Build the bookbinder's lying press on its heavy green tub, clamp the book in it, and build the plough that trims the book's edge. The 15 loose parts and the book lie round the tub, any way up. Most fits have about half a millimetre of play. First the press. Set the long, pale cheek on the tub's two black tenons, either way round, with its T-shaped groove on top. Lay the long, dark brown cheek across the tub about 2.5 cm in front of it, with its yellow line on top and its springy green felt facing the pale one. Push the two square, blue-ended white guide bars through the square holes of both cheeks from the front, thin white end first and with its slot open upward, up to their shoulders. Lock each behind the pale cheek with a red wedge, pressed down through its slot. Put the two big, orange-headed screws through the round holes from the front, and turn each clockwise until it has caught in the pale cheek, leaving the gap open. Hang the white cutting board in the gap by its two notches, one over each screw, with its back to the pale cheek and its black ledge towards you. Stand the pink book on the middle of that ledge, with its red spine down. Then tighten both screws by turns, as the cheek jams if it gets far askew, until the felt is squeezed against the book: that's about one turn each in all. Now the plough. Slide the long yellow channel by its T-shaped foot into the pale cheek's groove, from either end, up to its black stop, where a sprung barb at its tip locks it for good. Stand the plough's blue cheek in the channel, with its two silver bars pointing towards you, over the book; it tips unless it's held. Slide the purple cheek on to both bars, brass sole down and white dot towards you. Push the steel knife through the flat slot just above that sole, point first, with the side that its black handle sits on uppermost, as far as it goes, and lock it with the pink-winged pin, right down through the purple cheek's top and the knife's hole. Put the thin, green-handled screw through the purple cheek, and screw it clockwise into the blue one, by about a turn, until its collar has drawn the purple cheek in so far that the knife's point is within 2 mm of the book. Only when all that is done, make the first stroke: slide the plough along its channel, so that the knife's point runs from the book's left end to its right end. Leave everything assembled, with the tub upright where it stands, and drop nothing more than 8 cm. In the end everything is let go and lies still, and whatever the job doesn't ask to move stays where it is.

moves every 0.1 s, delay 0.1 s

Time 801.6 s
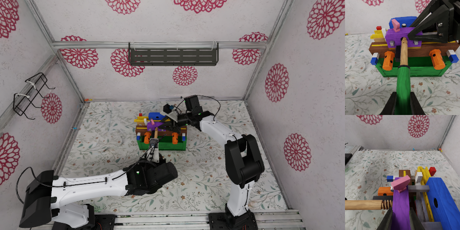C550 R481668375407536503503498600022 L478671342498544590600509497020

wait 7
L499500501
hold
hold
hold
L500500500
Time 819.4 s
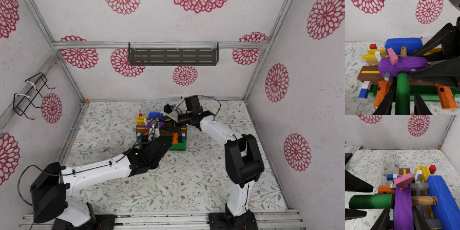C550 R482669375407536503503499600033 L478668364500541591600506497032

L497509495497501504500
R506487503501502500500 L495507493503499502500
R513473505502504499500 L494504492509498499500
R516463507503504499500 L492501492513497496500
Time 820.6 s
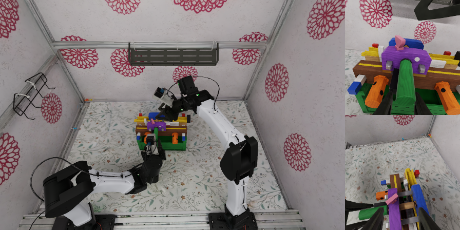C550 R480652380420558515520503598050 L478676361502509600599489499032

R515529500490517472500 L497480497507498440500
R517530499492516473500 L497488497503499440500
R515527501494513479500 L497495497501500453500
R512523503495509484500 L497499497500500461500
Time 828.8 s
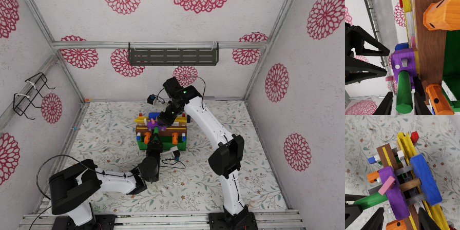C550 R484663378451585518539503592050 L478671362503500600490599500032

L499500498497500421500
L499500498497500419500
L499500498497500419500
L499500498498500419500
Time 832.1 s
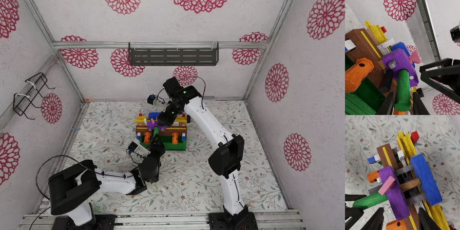C550 R484663378451585518539503592050 L477670362502500600548412499027

L500500502500500499492
L500500502500500500492
L500500502500500499492
L500500501500500500495
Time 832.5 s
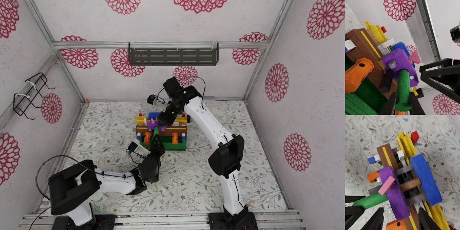C550 R484663378451585518539503592050 L477670362502500600548412499020

L501500501500501500495
L500500506500500507506
L499500507500500515500
L497500509501499522500
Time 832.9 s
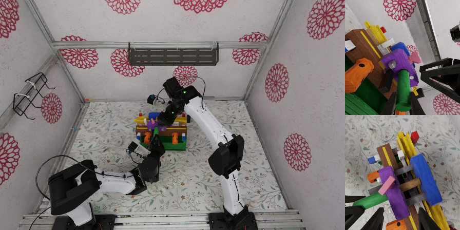C550 R484663378451585518539503592050 L477670362502500600550413499020

L496500508501499526500
L495500508501499528500
L494500507501499528500
L495500506501499540500
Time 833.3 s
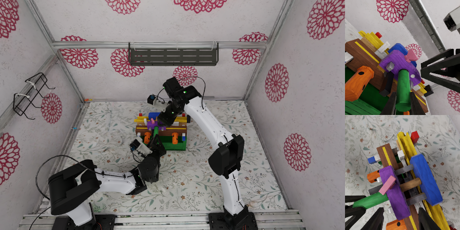C550 R484663378451585518539503592050 L477670362502500600569427499020

L495500505501498552500
L495500505501498561500
L495500504502498566500
L495500504502498569500
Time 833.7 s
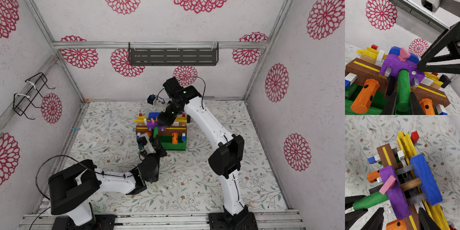C550 R484663378451585518539503592050 L478670362502500600594466498020

L495500504502498570500
L495500504502498571500
L495500503502498571500
L495500503502498571500
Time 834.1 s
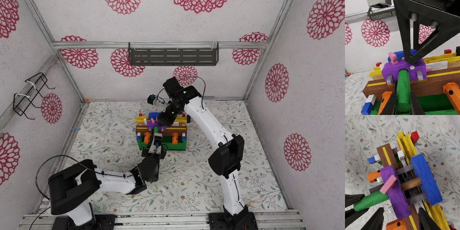C550 R484663378451585518539503592050 L478670362502500600595532498020

L495500503502498570500
L496500503501498551500
L496500503501499531500
L496500504500499515500
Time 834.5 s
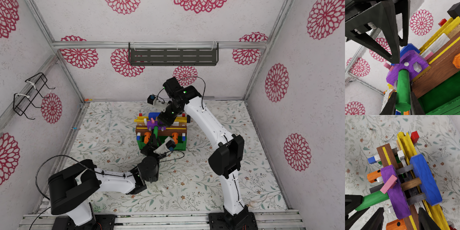C550 R484663378451585518539503592050 L478670362502500600560580499020

L496500504500499507500
L500500500500500500500
L500500500500500500500
hold
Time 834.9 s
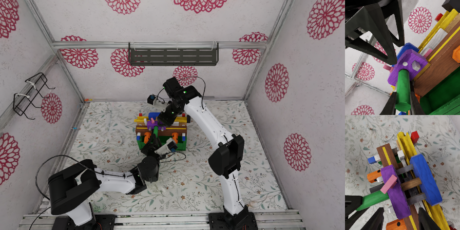C550 R484663378451585518539503592050 L478670362502500600553585499020

hold
hold
hold
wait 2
L500500500500500499518
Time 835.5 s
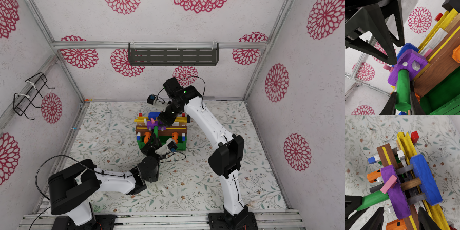C550 R484663378451585518539503592050 L478670362502500600552585499020

L500500500500500499518
L500499500500500499511
hold
hold
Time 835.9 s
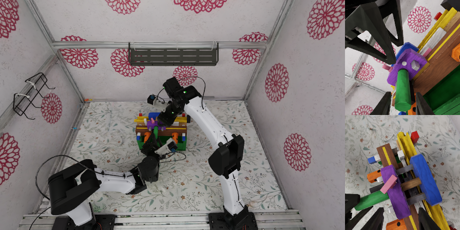C550 R484663378451585518539503592050 L478671363502501600552586498037

hold
R506497500501498502500 L502500489500502498500
R512495499501497503500 L503501478499503498500
R518492500502497504500 L499503477495506496500
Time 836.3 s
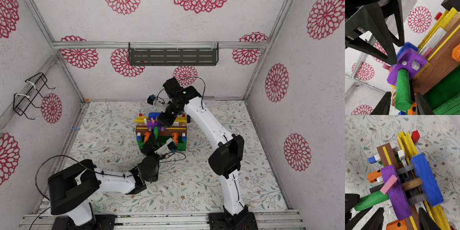C550 R484665377451586516538504592050 L477671362503501600552585498037

R523484502505497504500 L496504481491509495500
R528480501506498504500 L488504489487512492500
R529482499505498503500 L487508493484515491500
R530487495503498501500 L486513497481517491463
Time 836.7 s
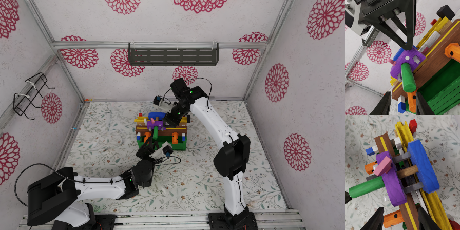C550 R491665377449585515537505593050 L474668356511506599559580488037

R531491494501498501500 L488517499480519491463
R529493494 L489520502479521491485
R527492494 L490521504478523491500
R520492497502499499500 L494514508480525490500
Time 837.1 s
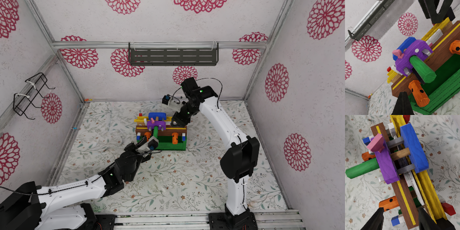C550 R500664377449585516538506592050 L466667359525518595567568470000

R514493499502500498500 L498506510481526488500
R509494499 L503508512481528487500
R507495498 L507507513481528486500
R507494499 L510506513482529485500
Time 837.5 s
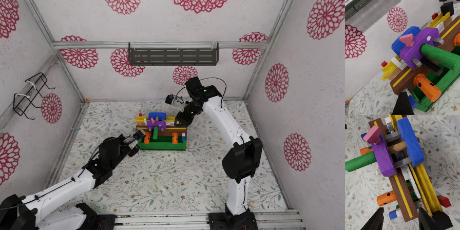C550 R503663377449585516538505592050 L457669366542530586569551449000

R507494499 L511508512481529485500
R507494499 L513506510482529484500
R507494499 L513503510483528484500
R506494500 L516502508484527483500
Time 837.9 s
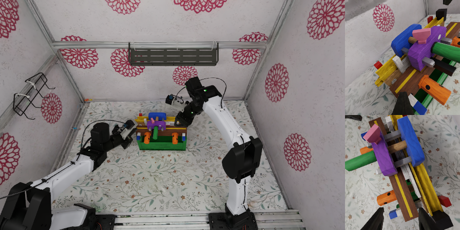C550 R503663377450585516538505592050 L454672373562536570563530429000

R504494500 L517502506484526483500
R502495500 L516501500488521487500
R501496500 L516499498490518489500
R500497501 L514497499492516490500
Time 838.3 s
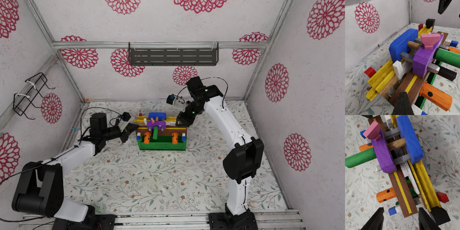C550 R505663377451585517538504592050 L456673378578535552552510415000

R500498501 L513498503492514490500
L509501502494511493500
L510502499496509495500
L512502499499508497500
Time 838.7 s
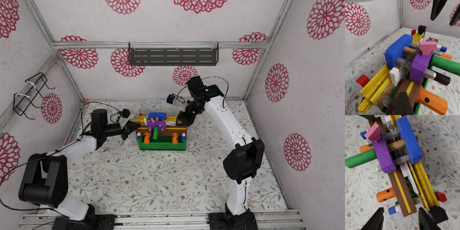C550 R505662377451585517538503592050 L458673379585531542544501410000

L513502501500507498500
L513503502501506498500
L511502501501505498500
L510500501502505498500
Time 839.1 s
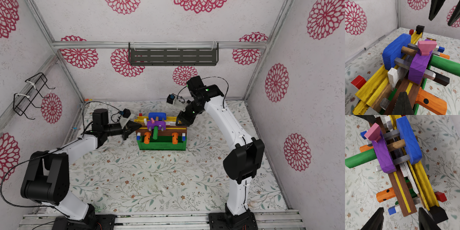C550 R505662377451585517538503592050 L459674379586531540542499409000

L509499501502504499500
L508500501501504499500
L508500501501504499500
L508500501501504499500
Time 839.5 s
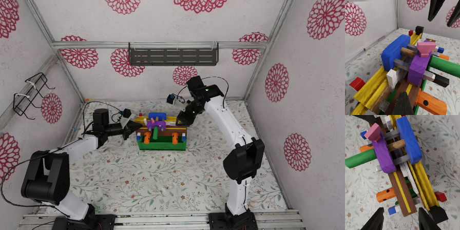C550 R505662377451585517538503592050 L460673379587530539542499409000

L507500500501504499500
L504499500502503499500
L502498500
hold
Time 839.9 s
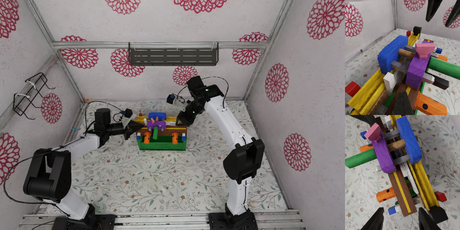C550 R505662377451585517538503592050 L461674379588530537539498408000

hold
hold
hold
hold
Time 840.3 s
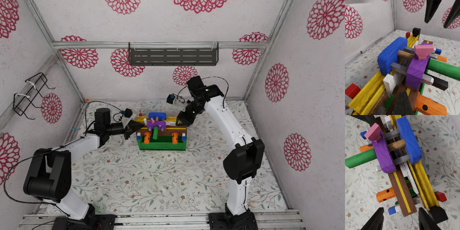C550 R505662377451585517538503592050 L462673379589529536538499408000

L501501503500498501500
L503501505501497502500
L503501505501497502500
L504502505501497502500
L504502505500497502500
L503503504499497501500
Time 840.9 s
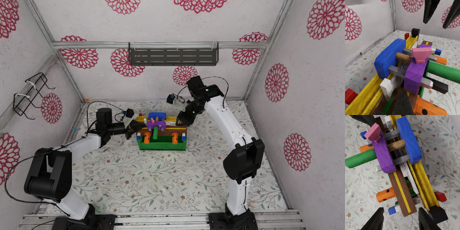C550 R505662377451585517538503592050 L464673379589529536537501407000

L504501504499497501500
L504501503499497501500
L503501504499497501500
L504501504499497501500
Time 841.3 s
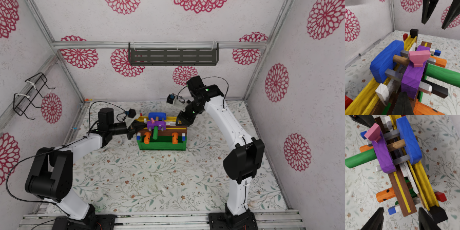C550 R505662377451585517538503592050 L466673379589529536537502407000

L505501504499497500500
L506501503499497500500
L507502502498497500500
L508502502498497500500
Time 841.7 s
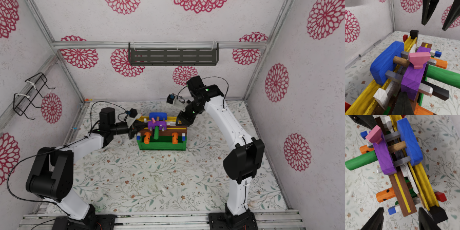C550 R505662377451585517538503592050 L467673379589529536537502407000

L508502502498497500500
L508503502498497500500
L509503502498497501500
L508503502498497501500
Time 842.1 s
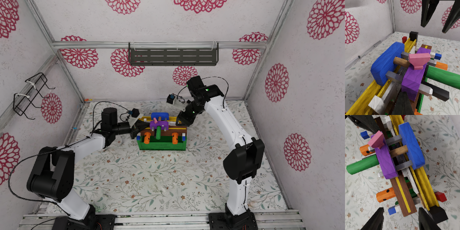C550 R505662377451585517538503592050 L470672379589528537537503407000

L508503502498498501500
L508503502498498500500
L507503502498497500500
L508503502498497500500
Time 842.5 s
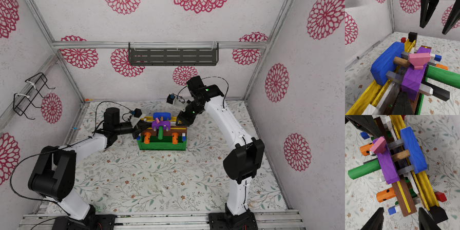C550 R505662377451585517538503592050 L472672379589529536537503407000

L509503502498497500500
L508503502498497500500
L509503502497497500500
L509503502497498500500
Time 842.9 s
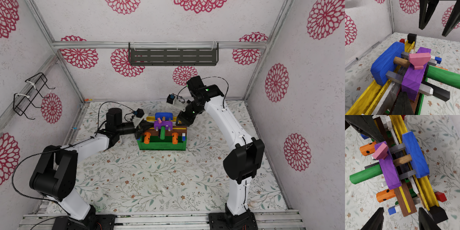C550 R505662377451585517538503592050 L475672379589528537537503407000

L508502502498498500500
L508503502498498500500
L508502502498497501500
L508502502498497501500
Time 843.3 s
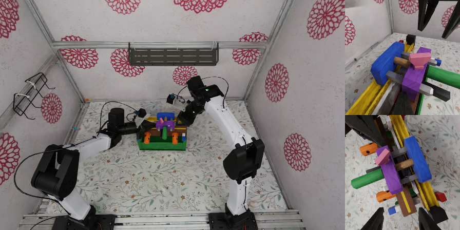C550 R505662377451585517538503592050 L477672379589528536537503407000

L509502502498497500500
L509503502498497500500
L508503502498497500500
L508503502498497500500
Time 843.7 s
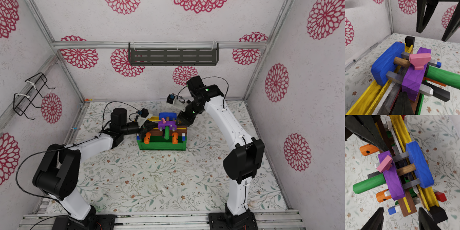C550 R505662377451585517538503592050 L480672379589528537537503407000

L509503502498497500500
L508502502498498500500
L509502502498498500500
L509502502498498500500
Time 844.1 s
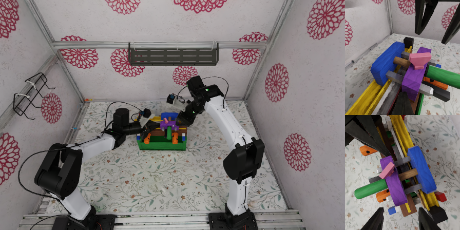C550 R505662377451585517538503592050 L482673379589528536537503407000

L508502502498498500500
L508502500
L508502498498500500500
L508501497
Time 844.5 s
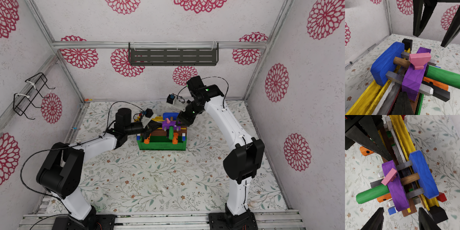C550 R505662377451585517538503592050 L485672379589528536537503407000

L506501498
L504502498
L503502499
L502502499497499500500
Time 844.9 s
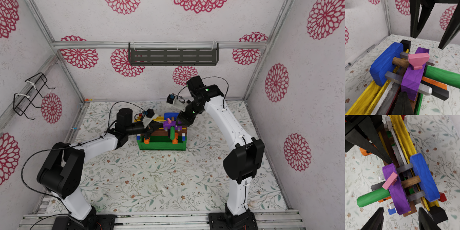C550 R505662377451585517538503592050 L486672379589528535536503407000

L502502499
L502503499497499500500
L502502499
L501502500
L500502500
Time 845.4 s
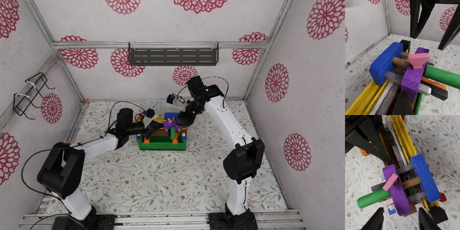C550 R505662377451585517538503592050 L486672378589528535536501407000

L499502500
L499502501
L499502500
L499502501
L499502500
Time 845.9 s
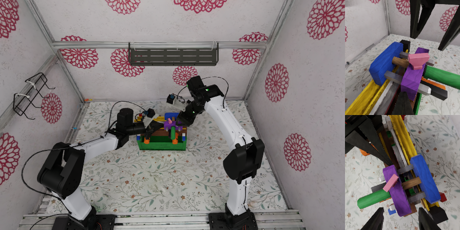C550 R505662377451585517538503592050 L486672378589528535536501407000

hold
hold
hold
R504492497500499500500 L489502492499502500500
R509484494501498501500 L479503484497504501500
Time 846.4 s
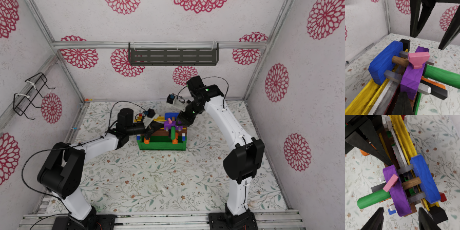C550 R505662377451585517538503592050 L486673378589529535536500407000

R518483488500498500511 L469496478498504501540
R523488480497498499511 L461483476500504500540
R525488474497498499506 L460470475503503499540
R523483471 L462467474503504499522
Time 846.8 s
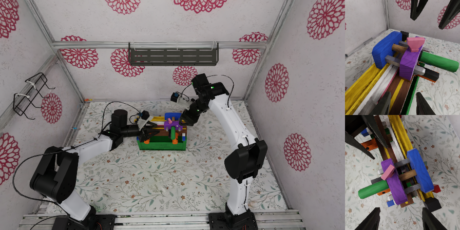C550 R510659376451585517539504592060 L478672374589532533536497407042

R520483471 L469473474501504499513
R516486475 L475476476501504499500
R512492478 L480479480500504499500
R510496481 L483479483501503499500
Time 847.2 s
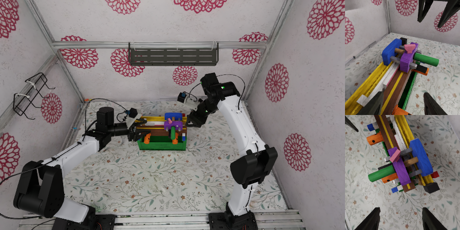C550 R516654371451585518539503592060 L469663370589530533536498407059

R508497482 L486478486502503499500
R507495484 L489475488504503498500
R506494485500498501500 L491476490505503498500
R506494485 L491478492505502498500
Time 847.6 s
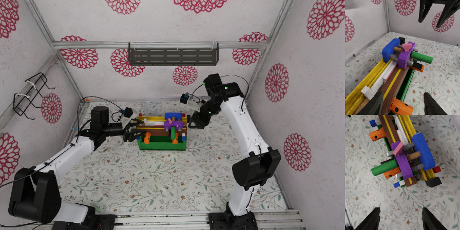C550 R519654369451586517538504592060 L465661368589531532535497406059

R506495485500499501500 L491479493505501499500
R506495486 L491478494505500499500
R506495486 L491477495505500499500
R506495487 L491478495505500499500
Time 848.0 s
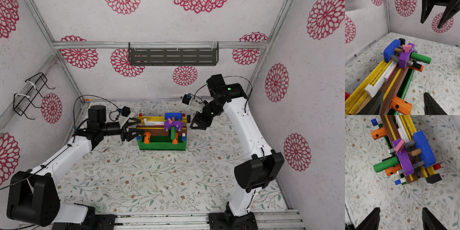C550 R521653367451585517539504592060 L464658367589531533536497407059

R504496488 L493481496505500499500
R502497488 L495485495504501499500
R501497489 L496486494504501499500
R501497489 L496486495505501499500
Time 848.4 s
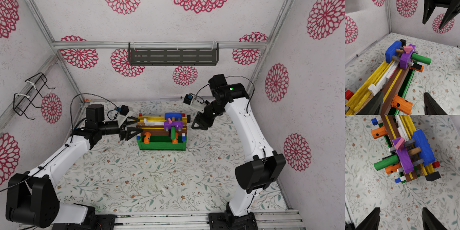C550 R522652367451585518539504592060 L463657367589531534537496407059

R501497490 L496485495505501498500
R501497490 L497487496505501498500
R501497492 L499491497503501499500
R500498494 L500497499
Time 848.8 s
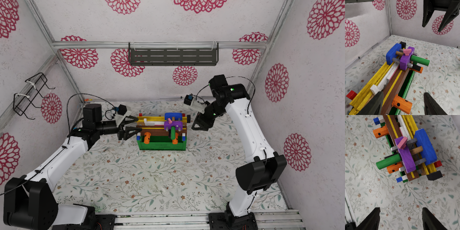C550 R522652365450585517538504592060 L461654366589529535537499407059

R500500498
R500502499
R500502500
hold
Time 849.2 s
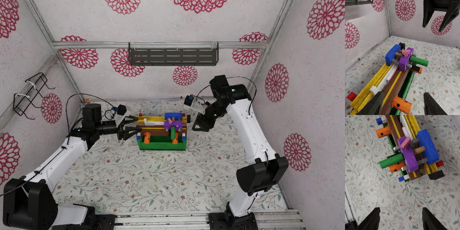C550 R522651364450585516537504593060 L462653366589529534536500407059

hold
hold
hold
hold
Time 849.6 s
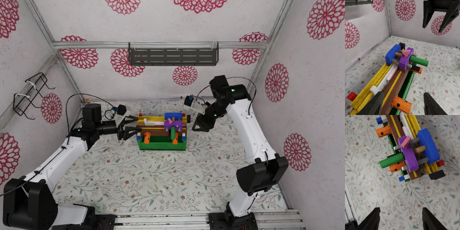C550 R522651364450585516537504593060 L462653366589529534536500407059

hold
hold
hold
hold
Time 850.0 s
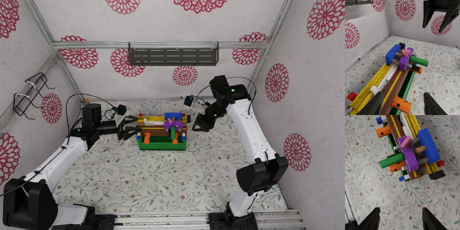C550 R522651364450585516537504593060 L462653366589529534536500407059

hold
hold
hold
hold
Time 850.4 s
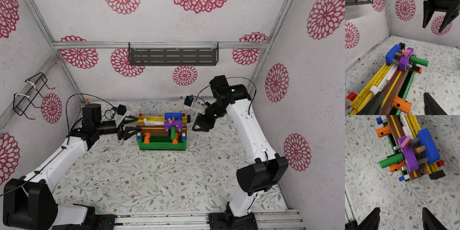C550 R522651364450585516537504593060 L462653366589529534536500407059

done
